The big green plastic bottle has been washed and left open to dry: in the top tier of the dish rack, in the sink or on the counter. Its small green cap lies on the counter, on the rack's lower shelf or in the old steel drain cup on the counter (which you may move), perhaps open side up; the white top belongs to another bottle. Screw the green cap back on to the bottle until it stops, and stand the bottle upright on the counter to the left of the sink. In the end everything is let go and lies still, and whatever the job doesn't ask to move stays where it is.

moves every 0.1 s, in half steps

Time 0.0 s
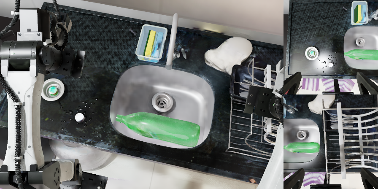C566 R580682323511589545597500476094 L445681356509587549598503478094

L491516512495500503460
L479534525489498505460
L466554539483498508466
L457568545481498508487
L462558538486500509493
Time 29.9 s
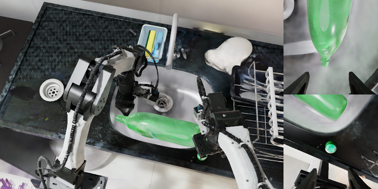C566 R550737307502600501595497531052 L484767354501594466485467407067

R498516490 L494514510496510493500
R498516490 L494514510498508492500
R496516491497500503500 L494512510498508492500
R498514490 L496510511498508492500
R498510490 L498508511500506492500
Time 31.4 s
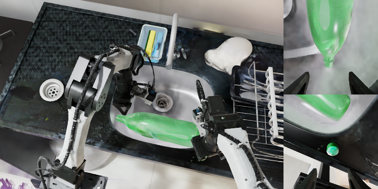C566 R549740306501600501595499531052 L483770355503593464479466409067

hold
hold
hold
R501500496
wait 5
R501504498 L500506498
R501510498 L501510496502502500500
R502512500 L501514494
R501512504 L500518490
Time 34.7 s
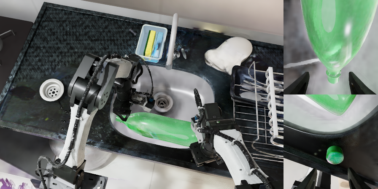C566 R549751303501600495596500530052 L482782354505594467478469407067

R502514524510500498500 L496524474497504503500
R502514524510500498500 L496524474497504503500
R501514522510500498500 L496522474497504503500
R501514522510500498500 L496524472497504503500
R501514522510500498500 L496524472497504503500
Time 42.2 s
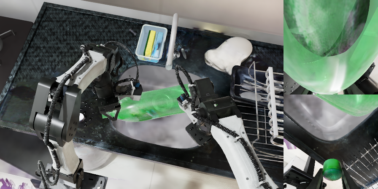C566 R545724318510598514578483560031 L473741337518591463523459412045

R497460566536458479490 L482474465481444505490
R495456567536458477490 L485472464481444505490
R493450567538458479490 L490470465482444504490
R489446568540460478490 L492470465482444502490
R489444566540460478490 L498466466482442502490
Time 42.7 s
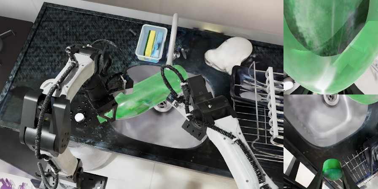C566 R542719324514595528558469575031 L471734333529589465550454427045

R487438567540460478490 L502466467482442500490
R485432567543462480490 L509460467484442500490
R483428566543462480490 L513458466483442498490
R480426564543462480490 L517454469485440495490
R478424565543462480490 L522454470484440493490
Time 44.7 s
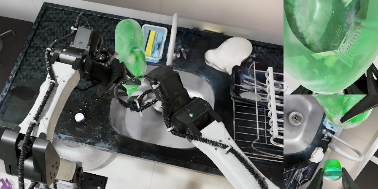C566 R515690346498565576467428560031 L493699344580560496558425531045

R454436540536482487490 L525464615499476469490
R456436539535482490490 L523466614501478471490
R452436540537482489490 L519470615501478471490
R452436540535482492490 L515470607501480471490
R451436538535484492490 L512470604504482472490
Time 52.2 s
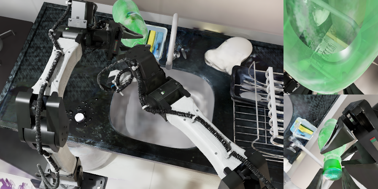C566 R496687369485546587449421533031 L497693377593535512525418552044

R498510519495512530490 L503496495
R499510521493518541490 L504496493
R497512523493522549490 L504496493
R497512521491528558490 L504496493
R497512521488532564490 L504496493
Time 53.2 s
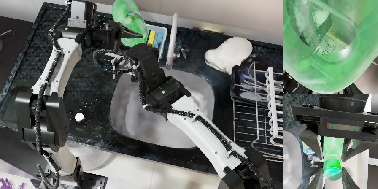C566 R496687369485547587518415549031 L497693377593535512524418551044

R498512519487538575490 L504496493
R498510517488536573490 L504498493
R498510517488536573490 L504498493
R498510517488536573490 L503498495
R497510515488536573490 L503500495
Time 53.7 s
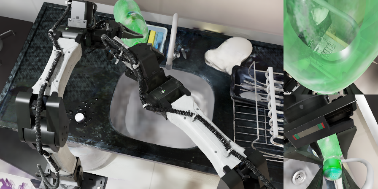C566 R496687369485547587561435545031 L497692377594534511524417551044

R497510515488536573490
R497510515486536573490
R497510515487538575490
R497510515487538575490
R497510515486538573490
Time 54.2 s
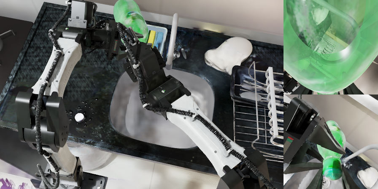C566 R496688369485547587590470532031 L497692377594534511524417551044

R497510515488536573490
R499510515488536573490
R497510515488538573490
R499510515486538573490
R499510515487538575490
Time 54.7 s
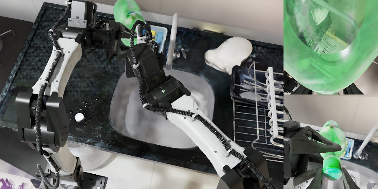C566 R496688369485548586599511511031 L497692377594534511524417551044

R499508515487538575490
R500500500500500500490
R500500500500500500490
R500500500501496494490
hold
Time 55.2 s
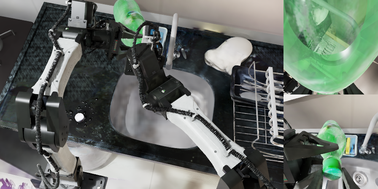C566 R496688369485548586597525503031 L497692377594534511524417551044

hold
R499502506500502502490
R498504511499508506490
R498506511498512517490
R497506515496518526490
R497508515496522534490
R498508517495524538490
R500500500500500500490
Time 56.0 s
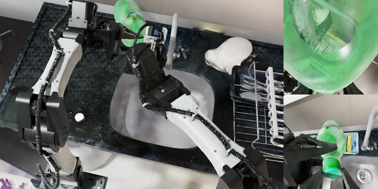C566 R496688369485549586595532498031 L497693377593534511524418551044

R500500500500500500490
hold
L500496500
R501496496
R502494491
R502494491
R503492487
R504490483
R504490483
R503490485
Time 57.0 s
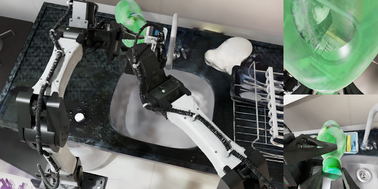C566 R496688369486549586595532497031 L498692376594534510524418552044

R503492487 L497500503
R504492489 L497500503
R506492488 L497500503
R504492489 L497500503
R504494491 L497500503
R504496491 L495502505
R503498493 L496504507
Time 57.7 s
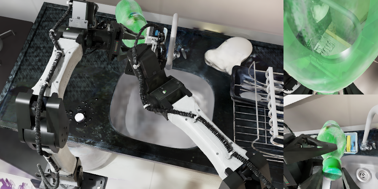C566 R497687368486549586595532497031 L498691375594533509524418551044

R503500495 L496508509
L494508510
L494508510
L496508509
L496508509
L496508509
L496508509
L496508509
L496508509
L496506509
L498506509
L498506509
L498506509
L498506509
L498506509
R500500500500500500524 L497506507
R500500500500500500524 L497506507
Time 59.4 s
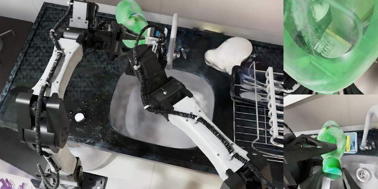C566 R497687367486549586594533497043 L498692375594533509524418552044

R500500500500500500521 L497506507
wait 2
L503500497
R503490485 L503500497
R509482469 L503500497
R523472449 L503500497
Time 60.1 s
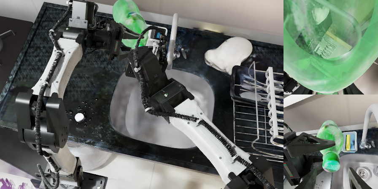C566 R497686365485549586594533497053 L498692376593534511524418552044

R537468438 L503500497
R551472437 L488492509488496494490
R559480437 L472484521479490490490
R545496457495500495500 L470482521479490490490
R546504467495500495500 L459470526473486488490
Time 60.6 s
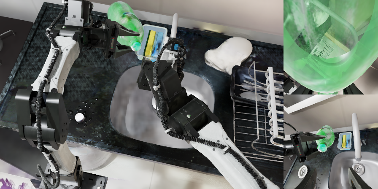C566 R506677352484546588594535498053 L494693380593534513520421558044

R545510473492500494500 L455462525465484483490
R537516481492498494500 L447456529456482479490
R520512489495496495500 L439460529452480478490
R501514498495494495500 L438460527449482477490
R494518501493494496500 L439462520447482475490
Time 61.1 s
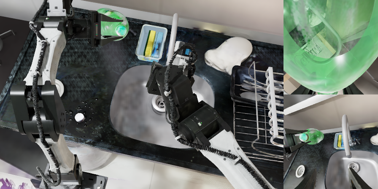C566 R512676349487546588594534496053 L482688388594528521504434575044

R495518503495494495500 L439460518447482473490
R493516504495494497500 L438462515446482472490
R493514506495494497500 L435460513448482469490
R495512505496496499500 L433460512447484467490
R495512505 L432460510447484467490
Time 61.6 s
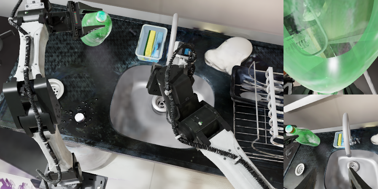C566 R512677349486548587594533497053 L467683395593521528484456588044

R495510503 L430460510447484465490
R497506503 L432462506446484463490
L437464502451486464490
L454468498458492469490
L464472494465494471490
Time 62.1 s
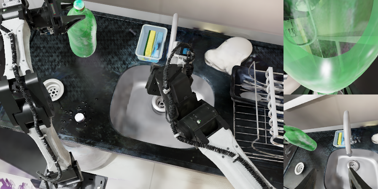C566 R511679349485549586594533497053 L453679399592515536468478592044

L470476493467496473490
L471480490469496474490
L471482492472496476490
L480482492475498479490
L488488491479500482490
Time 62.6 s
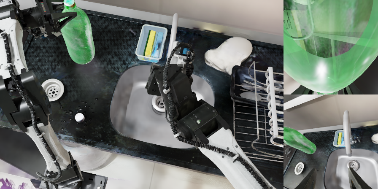C566 R511679349485549586594533497053 L448678399592511539462491592044

L494494491482500484490
L493500489484500485490
L493504489484500485490
L493506489484500485490
L495500489489502486490
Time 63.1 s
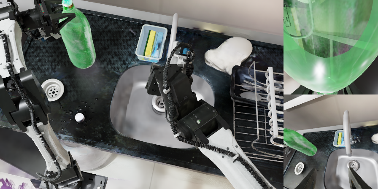C566 R511679349485549586594533497053 L446680399591510539461497592044

L498496490491502488490
L500494490491502490490
L500494490491502490490
L500494490491502490490
L500494490491502490490
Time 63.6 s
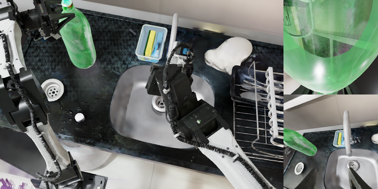C566 R511679349485549586594533497053 L446679399592509539461497592044

L500496492492502492490
L501498494492502494490
L501498496493500496490
L500496498
L500492498
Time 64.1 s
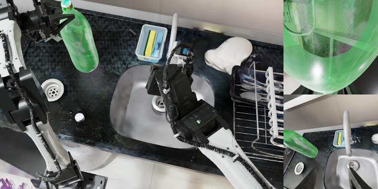C566 R511679349485549586594533497053 L446680398592507538462503592044

L500492498
L502492500
L502492500
L501494498
L501494498
L503496495
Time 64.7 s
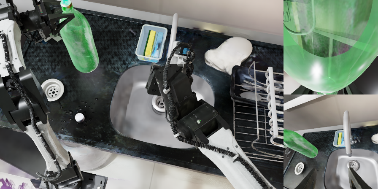C566 R511678349485549586594533497053 L446680399592507538461504592044

L503494495
L503494495
L501494498
hold
hold
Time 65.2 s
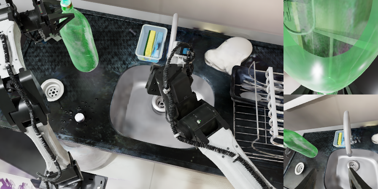C566 R511678349485549586594533497053 L446679398592507538461503592044

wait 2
L500508500
L500514500
L500516500
L500518500
L500518502
L500514502
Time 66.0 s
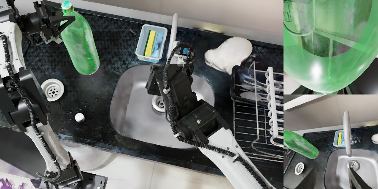C566 R511678349485549586594533497053 L446682398592507538461505592044

L500514502
L500514500
L500510500
L500512500
L500516502
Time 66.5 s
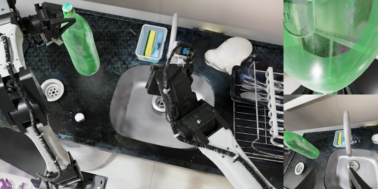C566 R511678349485549586594533497053 L446684398592507538462504592043

L500518502
L499524504
L500500500500500500490
hold
hold
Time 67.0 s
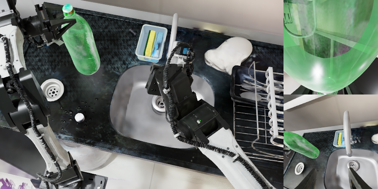C566 R511678349485549586594533497053 L446684397592506538462502592043

hold
L500508500
L500514500
L500516500
L500520502
L499526502
L499528504
L499534504
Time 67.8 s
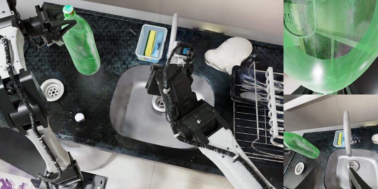C566 R511678349485549586594533497053 L447684396592505538462501593043

L500500500500500500490
L500500500
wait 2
L500508502
L500514502
L500516502
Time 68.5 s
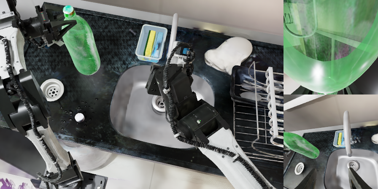C566 R511678349485549586594533497053 L447684396593505537462501593043

L500522502
L499528502
L499528504
L500500500500500500490
hold
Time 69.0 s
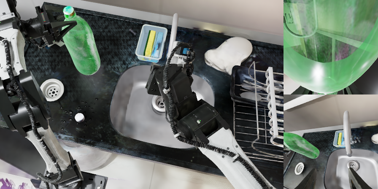C566 R511678349485549586594533497053 L447684396593504537463500593043

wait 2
L500508500
L500514500
L500516500
L500520500
L500526502
L499528502
L499534504
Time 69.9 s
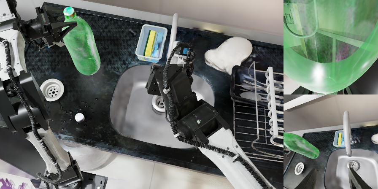C566 R511678349485549586594533497053 L447684395593504537463499593043

L500500500500500500490
hold
hold
hold
L500502500500500500540
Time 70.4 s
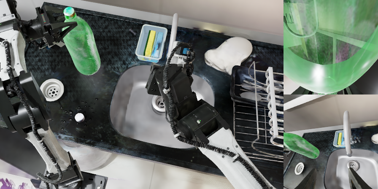C566 R511678349485549586594533497053 L447684395593503537463498593046

L500502502500500500540
L500502502500500500540
L500502500500500500509
hold
hold
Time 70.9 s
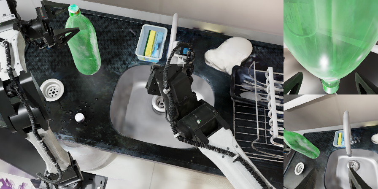C566 R511678349485549586594533497053 L447684395593503537463498593088

hold
hold
hold
hold
L485500497499494502500
L470500493499490502500
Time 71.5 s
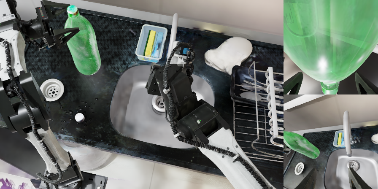C566 R511678349485549586594533497053 L447684395593503537463498593088

L450500487499482504500
L436500480497478507500
L437500476497476507500
L446502478497478507500
L458508479496482507500
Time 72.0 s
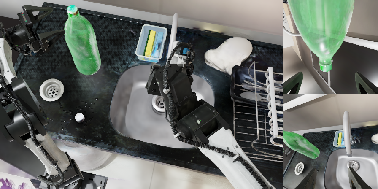C566 R511678349485549586594533497053 L435682391587504549451498587088

L466508485496486507500
L473510490496488507500
L477508489497490507500
L479506490497490507500
L481504490499490506500
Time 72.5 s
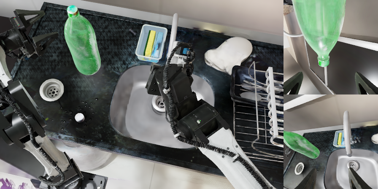C566 R511678349485549586594533497053 L430683389584506554446499584088

L481502488499490506500
L481504490499490506500
L483504496499492506500
L489508498497494505500
L494508499497496505500
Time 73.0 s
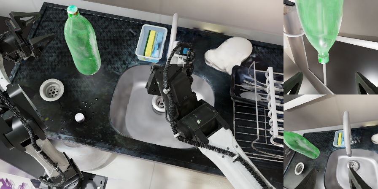C566 R511678349485549586594533497053 L428682387582507557443499582088

L494508501
L494506501
L494506501
L494504501
L496502501
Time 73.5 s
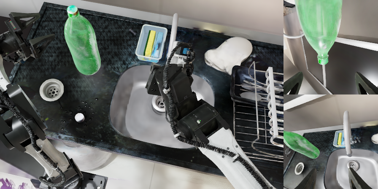C566 R511678349485549586594533497053 L427683387581509558442499581088

hold
hold
hold
hold
hold
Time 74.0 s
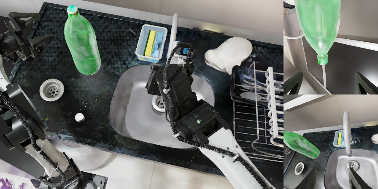C566 R511678349485549586594533497053 L427683388581510558442498581088

hold
hold
hold
hold
hold
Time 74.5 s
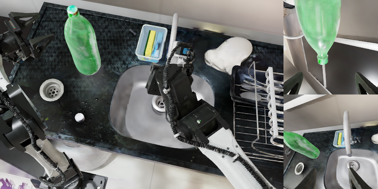C566 R511678349485549586594533497053 L427683388581510558442498581088

hold
hold
hold
hold
hold
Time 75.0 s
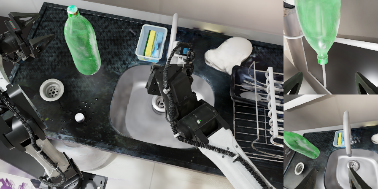C566 R511678349485549586594533497053 L427683388581510558442498581088

hold
hold
hold
hold
hold
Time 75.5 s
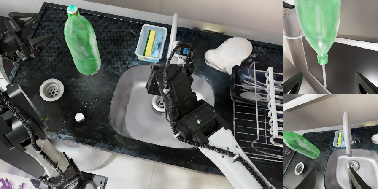C566 R511678349485549586594533497053 L427683388581510558442498581088

done
